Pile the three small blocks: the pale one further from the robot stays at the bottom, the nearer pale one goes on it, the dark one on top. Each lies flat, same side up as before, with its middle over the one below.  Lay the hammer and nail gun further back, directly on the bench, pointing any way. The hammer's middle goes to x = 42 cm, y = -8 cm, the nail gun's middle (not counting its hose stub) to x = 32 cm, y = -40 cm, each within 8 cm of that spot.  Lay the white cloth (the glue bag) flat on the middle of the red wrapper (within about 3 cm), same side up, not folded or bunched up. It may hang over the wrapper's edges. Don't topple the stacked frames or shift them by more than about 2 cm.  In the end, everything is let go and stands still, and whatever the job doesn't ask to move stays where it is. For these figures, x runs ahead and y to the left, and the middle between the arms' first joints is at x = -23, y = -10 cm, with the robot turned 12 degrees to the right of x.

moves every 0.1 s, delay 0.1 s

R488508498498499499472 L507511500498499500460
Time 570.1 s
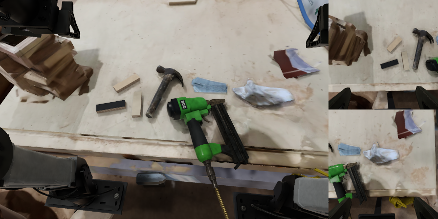C555 R584564332506590543599499488092 L438561347505587549599500489092

R475516495497498497472 L513521501496498500460
R478513495498499497487 L512518501497498500476
R479509494500501495500 L512516501498496500494
R477510494500502494500 L513517501499496500500
R471515493499501494500 L515521501498495500500
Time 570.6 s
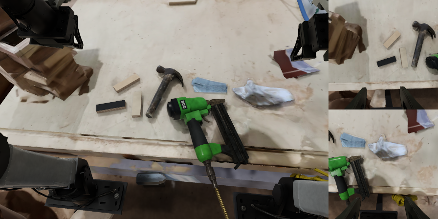C555 R572573330505593536600496497065 L443571347506591541599499489048

R472517494499503494500 L516522500497495500500
R473517495499504494500 L516523501497494500500
R474516495499504495500 L516523501497494500500
R474516496500504495500 L516525502497494500500
R472517497500504495500 L517527503496494500500
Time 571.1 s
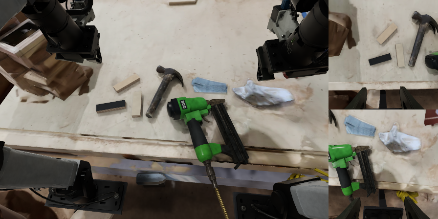C555 R558581327508595530599490503065 L450581347505593535600499491048

R471519497499503495500 L517528503495494501500
R471521498498504495500 L517529503495494501500
R471522499498503495500 L516530504496493501500
R470521499499503495500 L516529503496493500500
R470521499499503495500 L516530503495494501500
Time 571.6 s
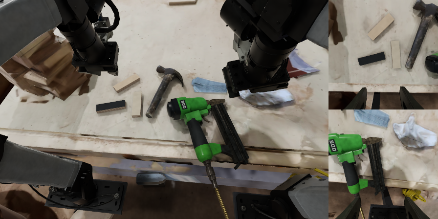C555 R542591324514596523598484509065 L459595347502596527600499495048

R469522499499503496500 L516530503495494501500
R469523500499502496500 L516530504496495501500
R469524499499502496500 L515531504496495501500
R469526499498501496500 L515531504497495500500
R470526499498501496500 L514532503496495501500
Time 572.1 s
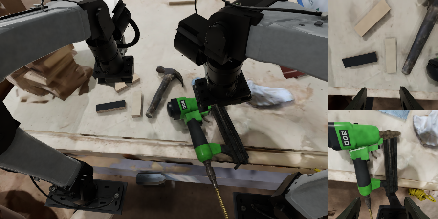C555 R530600322518597518597480514065 L465607348501598521600500499048

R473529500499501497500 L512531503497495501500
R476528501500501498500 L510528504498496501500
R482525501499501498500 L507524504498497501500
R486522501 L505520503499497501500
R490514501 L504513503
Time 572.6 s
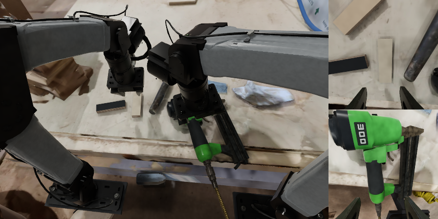C555 R520612321521597514596476517065 L469619349499599516600500502048

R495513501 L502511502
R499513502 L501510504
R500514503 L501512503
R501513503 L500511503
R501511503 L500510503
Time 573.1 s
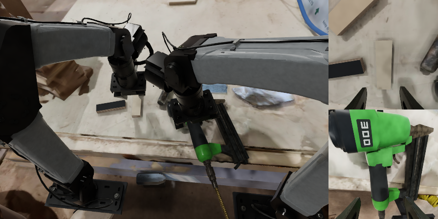C555 R518617321521597514596476517065 L470623349499599516600500503048

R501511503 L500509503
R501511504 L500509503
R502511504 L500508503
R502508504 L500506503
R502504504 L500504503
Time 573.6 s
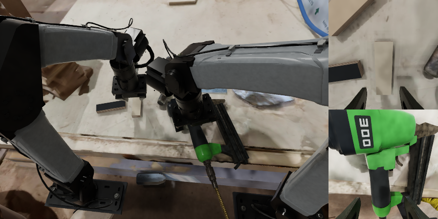C555 R519620321521597514596476516065 L470626350499599515600500503048

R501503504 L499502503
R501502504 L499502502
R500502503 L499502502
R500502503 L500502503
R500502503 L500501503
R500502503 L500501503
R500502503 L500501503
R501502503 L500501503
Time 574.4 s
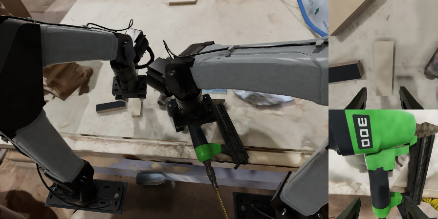C555 R519621321521597514596476516065 L470627349499599515600500503048

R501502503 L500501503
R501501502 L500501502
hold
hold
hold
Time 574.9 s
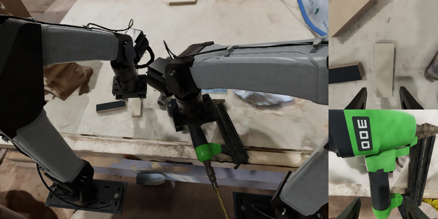C555 R519621322521597514596476516065 L470627350498599516600501504048

hold
R502510502500500499500 L500507502
R502520503 L500515503499501499500
R505527503 L499520502
R506529502 L499521501
R506526502 L500517501
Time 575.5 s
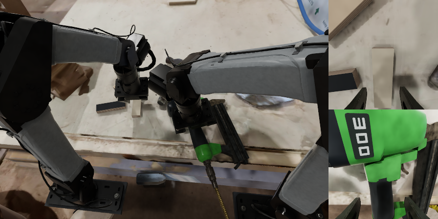C555 R519628323521597515596477515065 L471632352499599517600501504048

R505524501 L499515501
R505519501500499498500 L499513500
R504514501 L499511500
R503507501500499498460 L499507499499502499460
R503504501500500498460 L499504500499502499460
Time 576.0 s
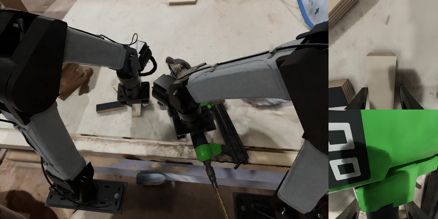C555 R520637324521597514596477516044 L471637353499598517600500504030

R504503500500500498460 L497504497498502500471
R503502500500500498460 L497504497498502500471
R503502500500500498460 L497504497498502500471
R503503500500500498460 L497504497
R502488505503500498490 L497487496
R502474510505500498490 L497470494
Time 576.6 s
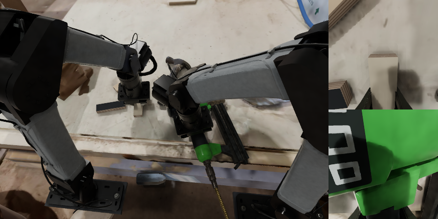C555 R520637324522597514596476516043 L471637353499599517600500504029

R500454521510501499490 L496452500499506500490
R498435533514501500490 L498436514504509497490
R493440537517501503490 L503445523509508495490
R489436547520499504490 L501459524509511495490
R492433548519498503490 L498472519505514496490
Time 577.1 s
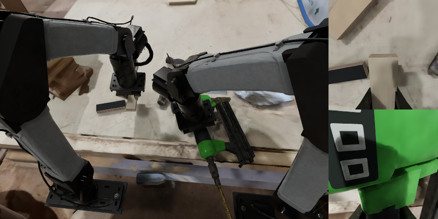C555 R522631324525596510595473516042 L468625351497599512600504497029

R495439543518498502490 L498478515503511496490
R496439545517498502490 L499478517504513496490
R499448536515498500490 L501482513503511497490
R502448543513494500490 L498482517503514497490
R506449551511489499490 L496482519502516497490
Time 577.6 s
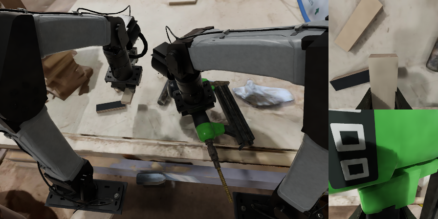C555 R521619334523597513595475517042 L466620355500599514599503483029

R509448553510486498490 L495483521502517497490
R512449555509481498490 L494483524502522497490
R513451555507476498490 L493483526502525496490
R514454554505473499490 L491484528502528496490
R515456553505471499490 L492484528503529496490
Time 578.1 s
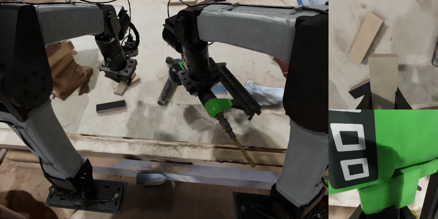C555 R526614349521597509590477538042 L461618362503599511592501461029

R515458550505470500490 L492486528503531496490
R514458548505470502490 L493487529503531496490
R514459547507469503490 L493492529503531496490
R513459546508469504490 L493496530503531496490
R513459545509469505490 L499509523503524496490
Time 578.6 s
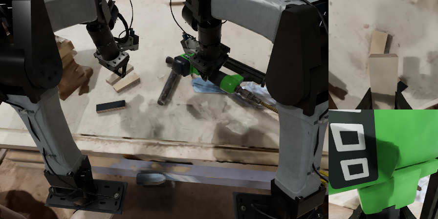C555 R533613363517598506575483564042 L456617371508599508576499435029

R512460545510469506490 L504521518503516496490
R511461545512469507490 L506514511503510496490
R511461544513468507490 L505507502500506496490
R510461544515468507490 L504499499500504496490
R509460545517468508490 L504497501501502496490
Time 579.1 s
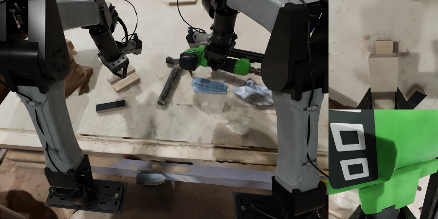C555 R542615377508599507547490588042 L455624376510599508564500424029

R508460546519469509490 L504497501501502496490
R507459548521469509490 L504497501501501497490
R506459549523469509490 L504497501501501497490
R506458549524469508490 L504497501501501497490
R506458550526470508490 L504496500500501497490
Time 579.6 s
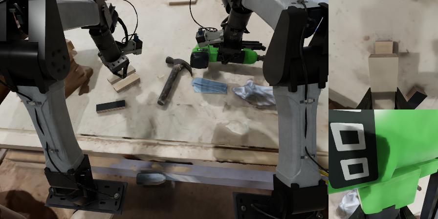C555 R549620389499599514519486597042 L455624376510599509564500423029

R505457550527471507490 L504496500500501497490
R505457551529472507490 L504496501501501497490
R505456552530473506490 L504496501501501497490
R498450541526479507490 L504496500500501497490
R498451540526480506490 L504496500500501497490
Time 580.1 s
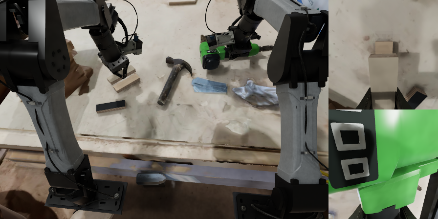C555 R559628404491595529490470595042 L455624376510599509564500423029

R498450545528480506490 L504496501501501497490
R494447545528483507490 L504496501501501497490
R497450542525485507490 L504496500500501497490
R499451545525486506490 L504496500500501497490
R496454540523489506490 L504496500501501497490
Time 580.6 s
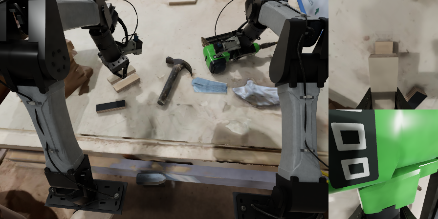C555 R563635412484592537477460589042 L455624376510599509564500423029

R496461529518492503490 L504496501501501497490
R496472516511495502490 L504496500500501497490
R496480512508496501490 L504496501501501497490
R497484510507496501490 L504496501501501497490
R497485510507496501490 L504496501501501497490
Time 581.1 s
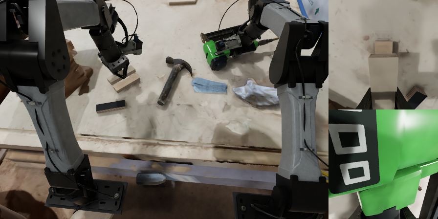C555 R564634415482589542474455585042 L455624376510599509564500423030

R498489509506496500490 L504496501501501497490
R498492508505497500490 L504496501501501497490
R498495507505497499490 L504496501501501497490
R499497507504497499490 L504496501501501497490
R499499505503497499490 L503496501501501497490
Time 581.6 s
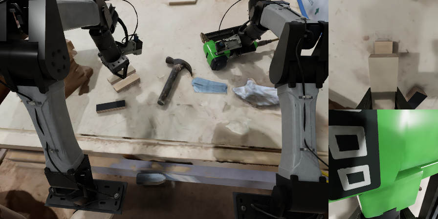C555 R564635416481589542474454585042 L456624376511599509564500423030

R499500504503497499490 L503496501
R500501503502497499490 L501496501
R499501503502497499490 L501496501
R499499503502497498490 L500496501
R500499503502497498490 L500496501
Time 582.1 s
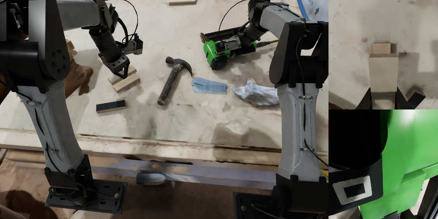C555 R564635416481588543474454585042 L456624376512599508564499423030

R499499503502497498490 L500496501
R499499503502497499490 L500496501
R499499503502497499490 L500496501
R499499503502497498490 L500496501
R499499503502497498490 L500496501
R500499503502497498490 L499497501
R499499503502497499490 L499497501
R499499503502497499490 L499497501
R499499503502497498490 L499497501
R499499503502497498490 L499497501
R499499503502497498490 L499497501
R500499503502497498490 L499497501
R499499503502497499490 L499497501
R499499502502497499490 L500497501
R499499502502497499490 L500497501
R499499502502497498490 L500498501
R499499502502497498490 L500498501
R499499502502497498490
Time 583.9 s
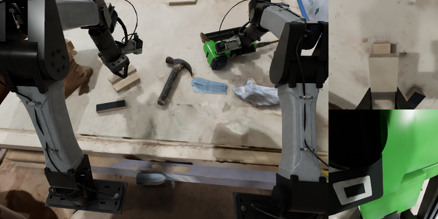C555 R564635416480588543475453585042 L456624376513599509564498423030

R499499502501497498490
R499499502501497497490
R499498503502497497490 L500498501
R499498503502497497490
R499498503502497497514 L502507502
R499498502502497497500 L503516504
R499499502501497497500 L503523503
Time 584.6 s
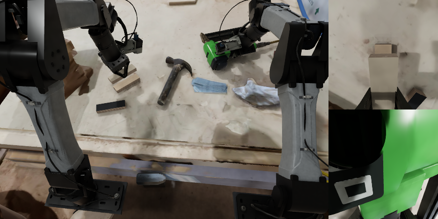C555 R565635417482588545472452583054 L456623378513598513564501423030

R497500498499499500488 L504530498496500500490
R496500498499500501488 L504531496494500500490
R496500498499500501494 L504532494493500500490
R497499499499500501521 L503529492493500500529
R497499499499500501521 L503524492494500500529
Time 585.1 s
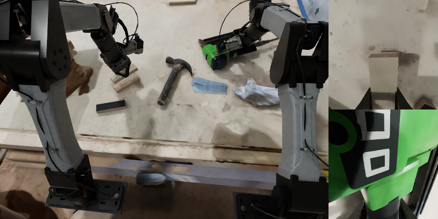C555 R565635417482588544471452583054 L457627380514598514563502423034

R497499499499500501510 L503521492494500500524
R496502497 L503521492494500501500
R496502497 L503521492494500501500
R497502497 L503520492494500501500
R501487490 L500504490493500501500
R504472483 L497487488493500501500
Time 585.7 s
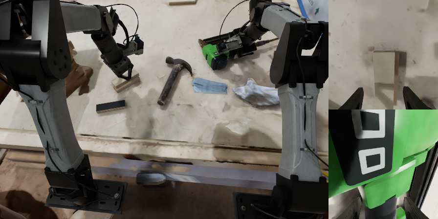C555 R565635418482587545470451582064 L457628379514598514563502423058

R507452475 L492473481496505501500
R510432473 L488461481501510500500
R513428478503507503500 L484466473503516500500
R513435480503512505500 L483480467502520500500
R508455485502513505500 L488498468498519500500
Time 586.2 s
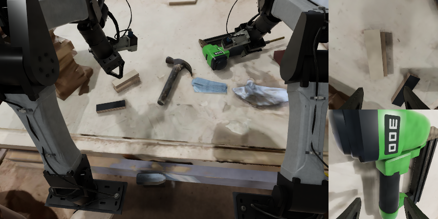C555 R568620407483590541473456586064 L451614369515598511555501416058

R504471485498516507500 L488508464496521501500
R503479484496519508500 L488510460496522500500
R503479487497517507500 L490507465497519500500
R505475488498519507500 L491510467498520500500
R505472488499521507500 L491519464498521499500
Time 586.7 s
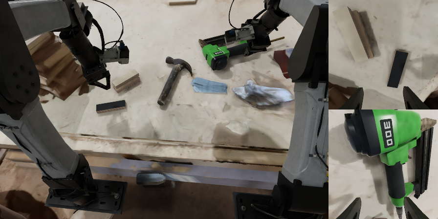C555 R569619402484592536491462592064 L445614356516599506534500406058

R505473489500519506500 L492520468497519499500
R505475488499521507500 L499529480498513499500
R505476487498523507500 L506538492499509499500
R504478490499519506500 L506532491496505499500
R504478489499521506500 L506521490494503499500
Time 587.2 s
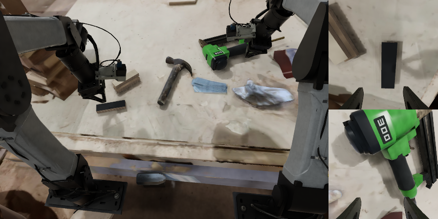C555 R571618399487593534514468594064 L443623350517598506520503402058

R504478487498523507500 L504515492494502499500
R505478485498526507509 L504514493494501499500
R505478486498528507509 L504514493494501499500
R505479486498529507500 L504514493494501499500
R505480486498529507500 L504514493494501499500
